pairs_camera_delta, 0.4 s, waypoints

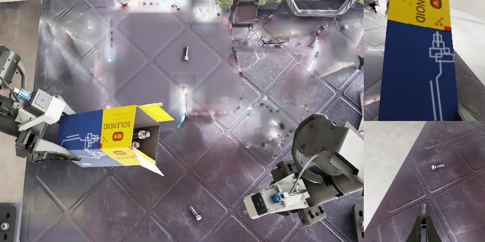R 131 143 660, -68 44 59, -34 -90 28, 8. L -173 35 669, 91 35 20, -23 86 -46, 56. Camera 710, -1 -25 -97

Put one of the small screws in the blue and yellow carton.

R: position x=-8 y=-6 z=-11 rotation rx=+1.0 ry=-2.7 rz=+0.3 grip=-8 | L: position x=+0 y=+0 z=+0 grip=-4
